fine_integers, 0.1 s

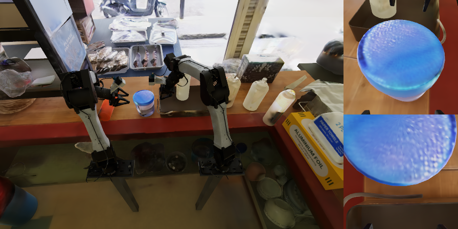R 381 25 121, 2 49 -87, 100 2 3, 58. L 350 216 122, 19 -85 -50, -97 -24 3, 57. Camera -342 -4 796, 65 -3 -76, -3 -100 1
38147,2481,12131,-19201,-19642,-5291,5806,34951,21586,12190,17999,-13884,10176,5719

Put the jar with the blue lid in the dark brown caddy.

37671,2905,12020,-18908,-19589,-5016,5744,35222,22044,12708,17785,-14204,10413,5660
